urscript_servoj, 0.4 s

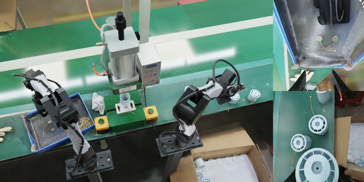R joints -58 75 44 -26 5 34, 161 -512 111, 22 -51 -83, -97 -2 -24, 51. L joints 25 104 83 -68 -14 98, 291 413 122, -8 23 -97, -95 -31 1, 42. Camera -453 118 1215, 56 -14 -82, -25 -97 0
servoj([-1.0091, 1.3071, 0.7636, -0.4538, 0.0910, 0.5869]) # right
rq_move(113) # right
servoj([0.4423, 1.8170, 1.4569, -1.1926, -0.2370, 1.7089]) # left
rq_move(138) # left

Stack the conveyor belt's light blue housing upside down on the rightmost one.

servoj([-1.1389, 1.3510, 0.7131, -0.1406, 0.0952, 0.2982]) # right
rq_move(226) # right
rq_move(139) # left
